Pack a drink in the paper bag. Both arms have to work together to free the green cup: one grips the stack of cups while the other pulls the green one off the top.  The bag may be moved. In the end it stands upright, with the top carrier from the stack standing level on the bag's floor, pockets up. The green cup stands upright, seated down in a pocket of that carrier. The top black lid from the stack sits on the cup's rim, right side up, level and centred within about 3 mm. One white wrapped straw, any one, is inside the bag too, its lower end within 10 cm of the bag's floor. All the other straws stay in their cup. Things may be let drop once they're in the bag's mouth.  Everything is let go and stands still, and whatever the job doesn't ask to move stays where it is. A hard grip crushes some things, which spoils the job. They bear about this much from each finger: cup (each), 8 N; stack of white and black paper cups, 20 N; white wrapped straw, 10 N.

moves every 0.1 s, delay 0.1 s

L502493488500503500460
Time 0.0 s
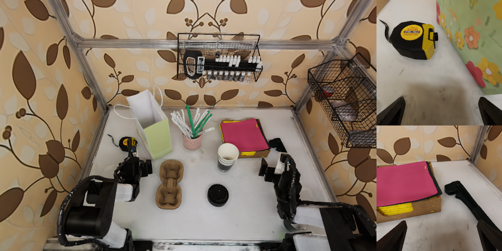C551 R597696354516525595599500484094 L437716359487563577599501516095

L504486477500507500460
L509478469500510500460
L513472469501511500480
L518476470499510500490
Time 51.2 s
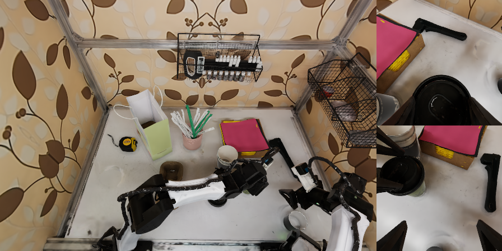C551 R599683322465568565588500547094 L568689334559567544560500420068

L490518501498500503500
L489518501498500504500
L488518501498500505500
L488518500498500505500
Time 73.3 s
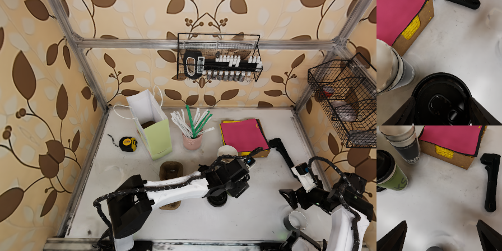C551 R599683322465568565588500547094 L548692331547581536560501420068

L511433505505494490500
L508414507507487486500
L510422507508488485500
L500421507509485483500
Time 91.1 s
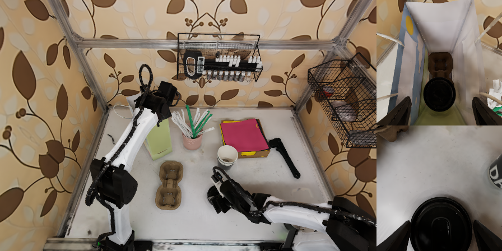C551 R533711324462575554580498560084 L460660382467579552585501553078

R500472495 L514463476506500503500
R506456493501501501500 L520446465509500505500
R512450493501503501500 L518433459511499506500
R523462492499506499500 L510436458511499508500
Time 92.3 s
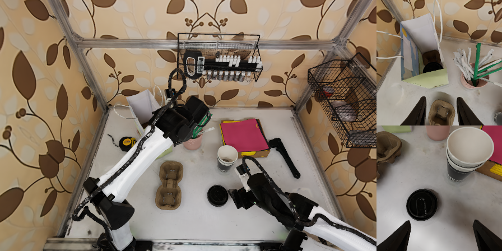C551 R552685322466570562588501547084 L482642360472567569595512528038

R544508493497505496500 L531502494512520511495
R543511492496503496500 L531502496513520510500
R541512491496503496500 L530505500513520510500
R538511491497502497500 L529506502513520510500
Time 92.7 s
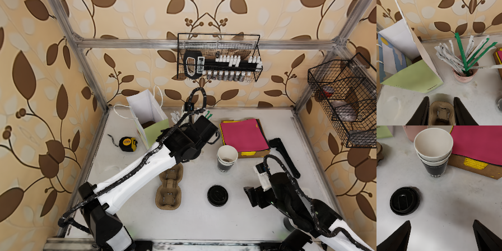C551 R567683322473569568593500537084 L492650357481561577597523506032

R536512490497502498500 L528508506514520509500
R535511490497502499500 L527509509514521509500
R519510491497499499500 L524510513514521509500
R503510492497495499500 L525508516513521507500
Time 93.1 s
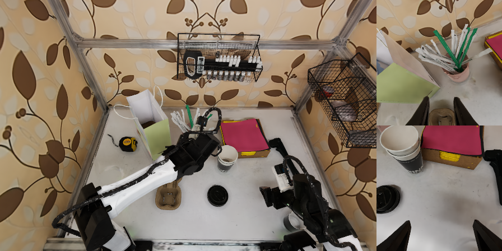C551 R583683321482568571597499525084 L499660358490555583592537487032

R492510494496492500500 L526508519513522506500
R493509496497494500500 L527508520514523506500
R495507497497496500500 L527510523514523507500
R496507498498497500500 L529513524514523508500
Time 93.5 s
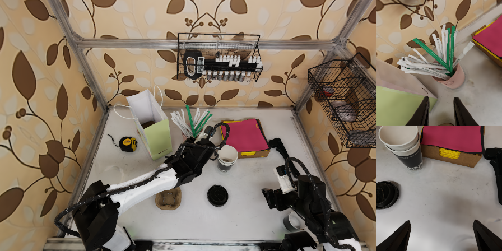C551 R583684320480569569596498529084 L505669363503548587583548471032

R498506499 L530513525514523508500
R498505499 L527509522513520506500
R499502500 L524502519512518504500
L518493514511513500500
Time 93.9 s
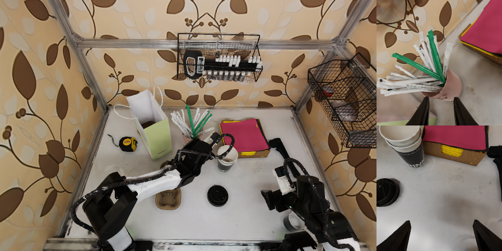C551 R582685319479570568595499531084 L511678370515544589570559459032

L515492512509510499500
L512494512508508499500
L510497512507507500500
L509497512506506499500
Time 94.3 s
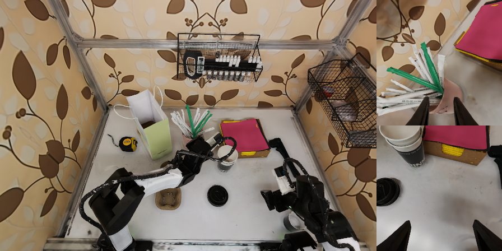C551 R582685319479570568595499531084 L515679373523540589564563456032

L508495511506505499500
L508493511506505498500
L508492511506505498500
L508491511506504497500
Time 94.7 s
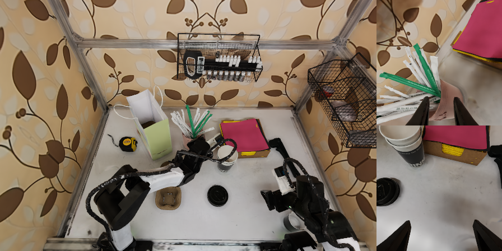C551 R582685319479571568595499531084 L516682375525539588560566454032

L507488509506503497500
L506485508506502496500
L505483507506502495500
L504483507506501495500
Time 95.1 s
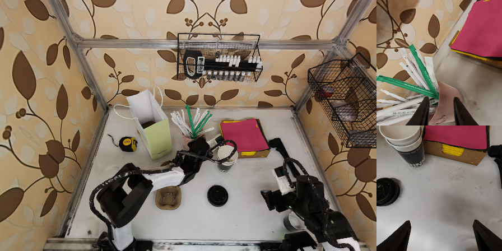C551 R582685319479571568595499531084 L517684376527539588558567453032

L504484507505501495500
L503485506505501496500
L503487505504501496500
L503490504503501497500
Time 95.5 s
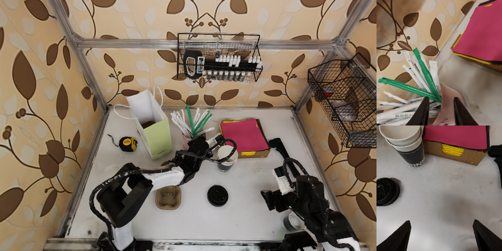C551 R582685319479571568595499531084 L518682377528536589559567454032

L503493502
L501497501
hold
L500502500
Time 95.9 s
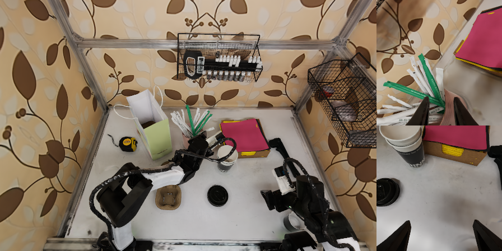C551 R582685320479570568595499531084 L518679378530533589560566455032

L499502500
L499502500
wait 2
L502504507503498495500
L504507514506497489500
L506508521506497488500
L506504522505498489500
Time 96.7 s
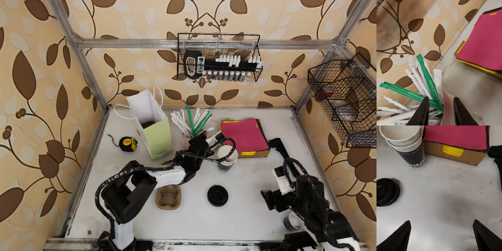C551 R582685320479570568595499531084 L519682380530531590562565457032

L506492517505499490500
L507485515505499492500
L507488512503500494500
L506495511501500496500
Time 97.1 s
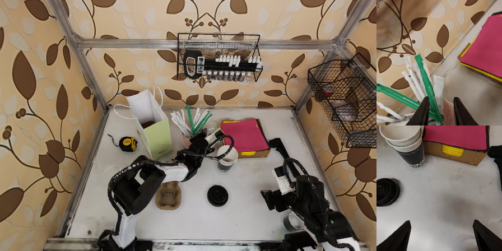C551 R582685320479570568595499531084 L520683386529526592567563461032

L504500507500500497500
L503502506
L504502506
L504501508
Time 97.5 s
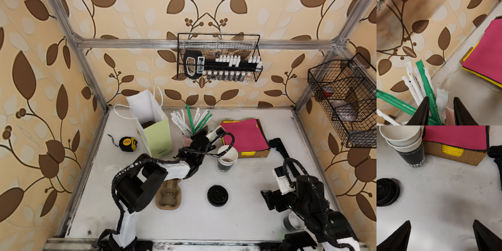C551 R582685320479570568595499531084 L521683389530524592568563462032

L503501508
L503502506
L502502503
L501501501
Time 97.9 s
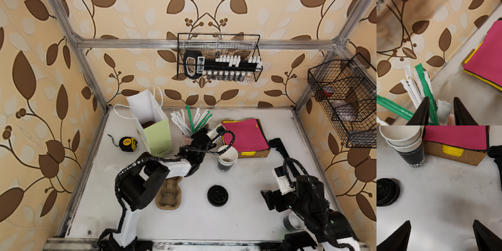C551 R582685320479570568595499531084 L522683391530524592568563462032

hold
hold
L501501500499500499474
L501501500499500499474
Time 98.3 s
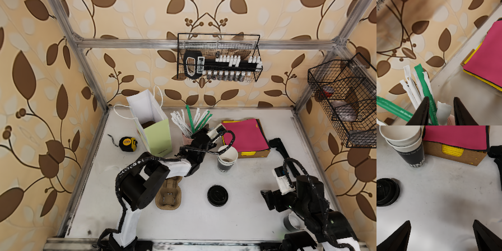C551 R582685320479570568595499531084 L522683391530524592568562462025

L500501500499500499488
hold
L500502500
L500502500
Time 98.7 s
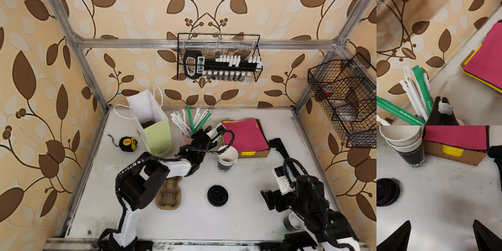C551 R582685320479570568595499531084 L523683392530524592569561462003

L504495497
L509489494
L512482492
L512476491
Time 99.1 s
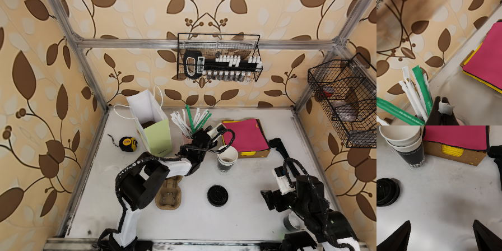C551 R582685320479570568595499531084 L523683392530525592569561461003

L513470488
L513464487
L513457486
L513453486503500498500
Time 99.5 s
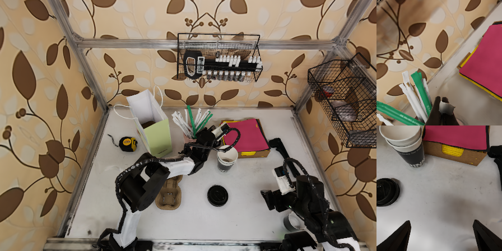C551 R582685320479570568595499531084 L527680391530527591568561459003

L512452486503500498500
L510453487503499498500
L509454487
L509453486
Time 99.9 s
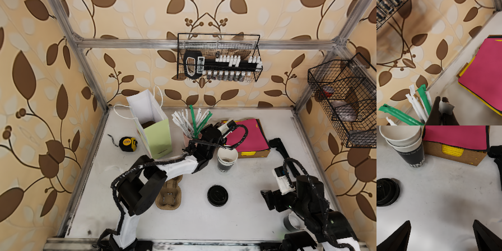C551 R582685320479570568595499531084 L532672388531526591568561459003

L510451485
L509449485
L509449484
L508450484
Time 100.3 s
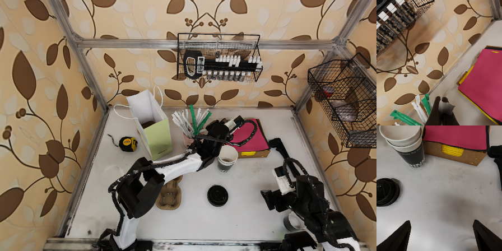C551 R582685320479570568595499531084 L537662386532525591568561459003

L503461486
L498471489
L494481491
L494483492
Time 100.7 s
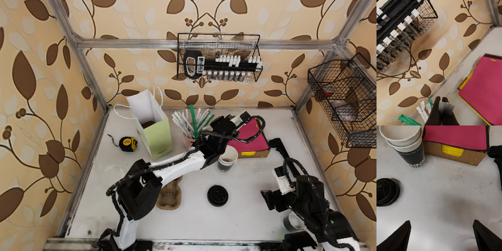C551 R582685320479570568595499531084 L540656385532526591568561459003

L495480493
L495479493
L496479493502499498500
L498483495
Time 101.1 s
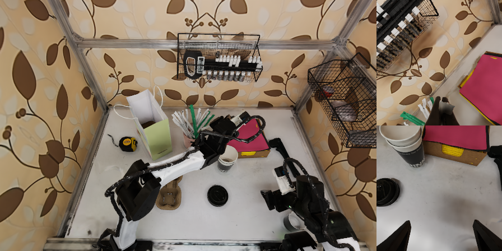C551 R582685320479570568595499531084 L539654384530526592568562460003

L499492497
hold
L501505500
L501505500
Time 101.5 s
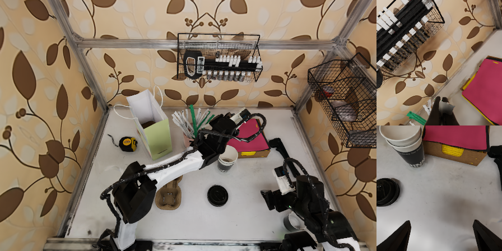C551 R582685320479570568595499531084 L539650383530524592569561462003

L501504501
L501504501
L501504501
L501503501
L501503501
L501503500
L501503500
L488484503499498498500
L474465505498496495500
L460447505497494492500
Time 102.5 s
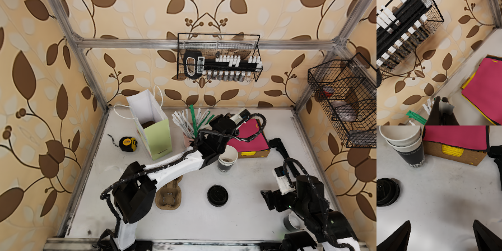C551 R582685320479570568595499531084 L538650382530525592569561461003

L448432505498493489500
L444431503498492488500
L447441501497493489500
L456460499495495492500
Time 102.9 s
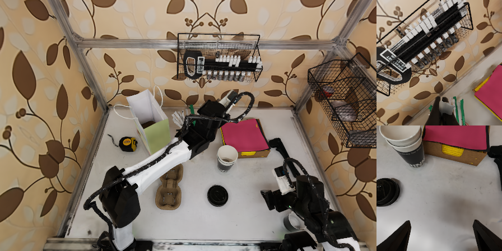C551 R582685320479570568595499531084 L524631384524523594578553467003

L462474500493496494500
L465480500493496495500
L465477499494496494500
L463473498495495493500
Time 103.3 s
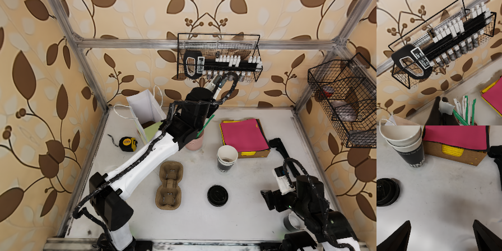C551 R582685320479570568595499531084 L513621385520525595584545470003

L461469497495494491500
L459470497495492490500
L458474497495491490500
L457481499495490490500
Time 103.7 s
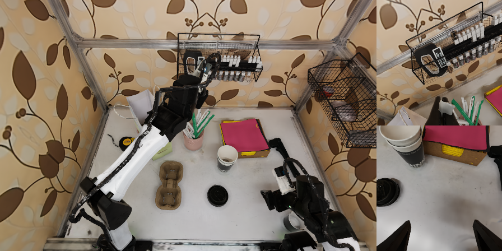C551 R582685320479570568595499531084 L502611386515526595590536476003

L456485500494489491500
L455488503495488490500
L455491506496487490500
L456499512496487491500
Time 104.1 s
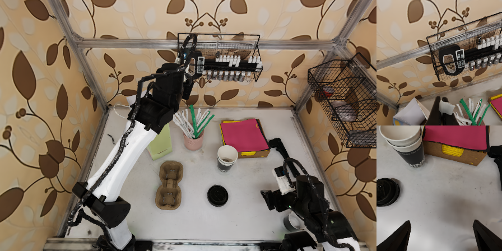C551 R582685320479570568595499531084 L488604385507527596596525486003

L456504515496487492500
L457505518497487493500
L460508520497487493500
L462511523497488493500
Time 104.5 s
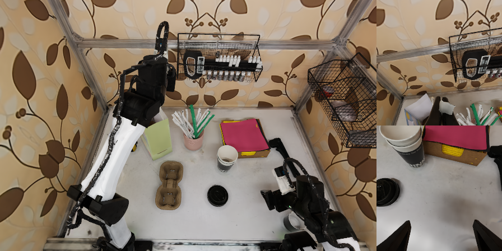C551 R582685320479570568595499531084 L474600388497527596599515499003

L461512524497488494500
L461511525498488494500
L461510525499489494500
L464512527500490494500
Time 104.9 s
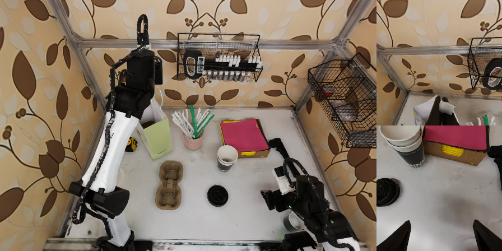C551 R582685320479570568595499531084 L461601393486527595599507513003

L465514530500491494500
L474523530500494495500
L482530530500496497500
L490539525
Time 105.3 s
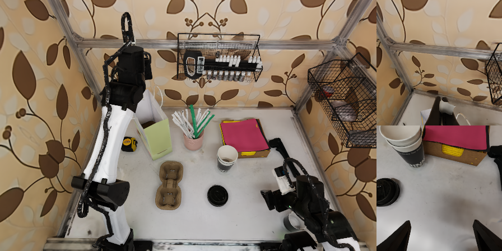C551 R582685320479570568595499531084 L450605399477528593597502523003

L493541521
L493534514504500499500
L491521508508500498500
L493498503511500498500
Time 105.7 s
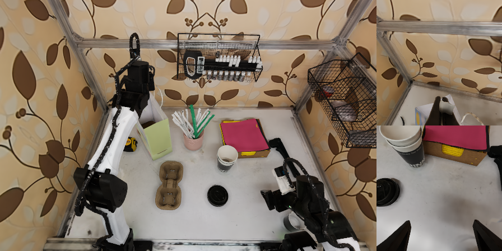C551 R582685320479570568595499531084 L449626406476537590597505524003

L493496503511500498500
L494497503510500498500
L493506502507500499500
L493504502506500499500
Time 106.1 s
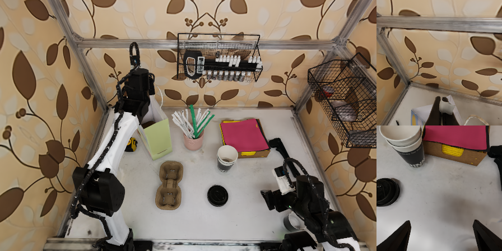C551 R582685320479570568595499531084 L448631407476533591597502525003

L494502501505500499500
L494499500506500499500
L494500500505500499500
L494501499505500500500
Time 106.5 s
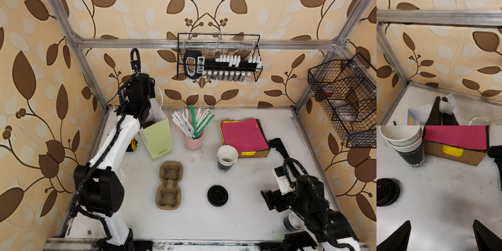C551 R582685320479570568595499531084 L447635408476532592597502525003

L494499499504500500500
L494499499504500500500
L494499499504500500500
L494500499504500500500
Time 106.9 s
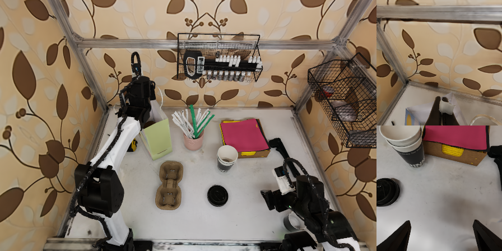C551 R582685320479570568595499531084 L447638409476531592597501525003

L494498498503500500500
L494494498504500500500
L494492498504500500500
L494493498503500500500
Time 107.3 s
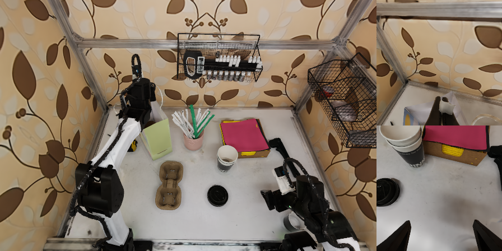C551 R582685320479570568595499531084 L447640409476531592597501525003

L494493497
L494493497
L495494497
L498496498
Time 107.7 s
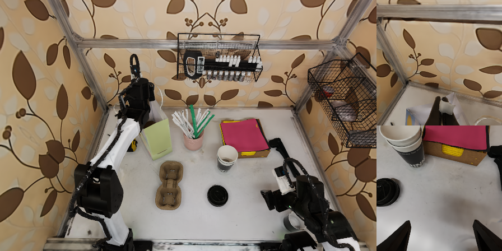C551 R582685320479570568595499531084 L446639408475530592597500526003

hold
hold
L501502501
L500502501
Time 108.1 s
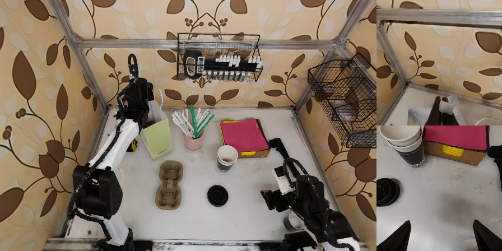C551 R582685320479570568595499531084 L446637408476528593597500525003

hold
hold
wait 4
L500502500500500500536
L500502500500500500537
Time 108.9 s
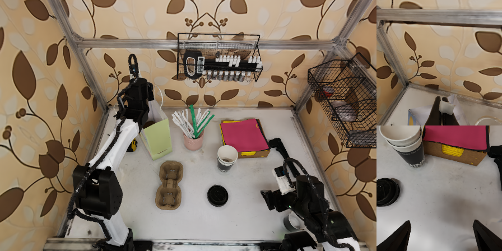C551 R582685320479570568595499531084 L446637408476528593597500525011

L500502500500500500520
hold
hold
hold
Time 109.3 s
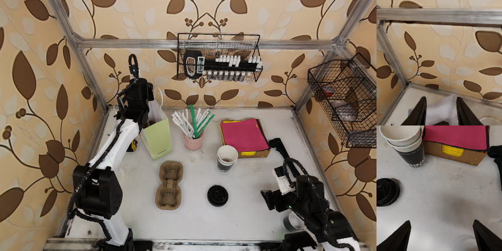C551 R582685320479570568595499531084 L446638408476528593597500525039

L506489489499499500500
L511477478498499499500
L515471468496496499500
L517465461495493498500
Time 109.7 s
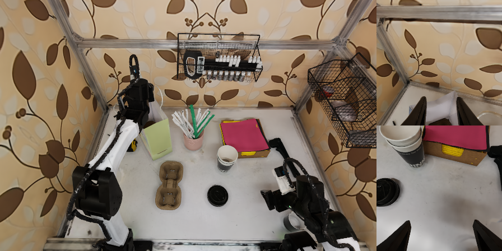C551 R582685320479570568595499531084 L447638406475531592597502525039

L516467458494489497540
L512479456490486496540
L509493458487484496521
L507502461485484497500
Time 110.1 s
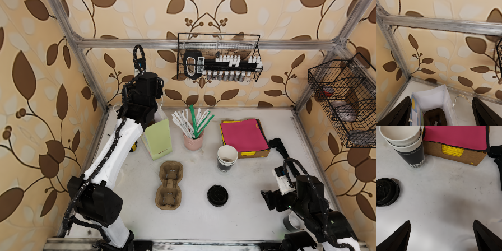C551 R582685320479570568595499531084 L455625396472534590595498530078

L504509467485484498500
L501518479487487500500
L500526483486489501500
L501526485486490501500
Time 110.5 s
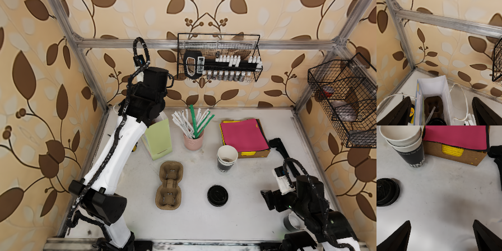C551 R582685320479570568595499531084 L458621387465541584591495540078

L503517486489491501500
L504512485491492501500
L502514485491492502500
L501514486491492502500
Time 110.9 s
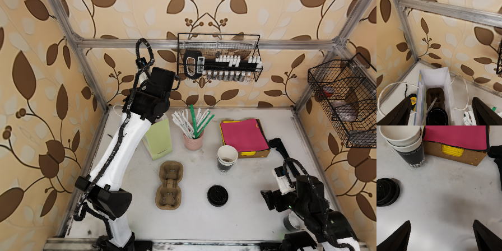C551 R582685320479570568595499531084 L460623384462547580589495545078

L501514487491492502500
L501514488491493503500
L500514490492494504500
L498514492493495505500
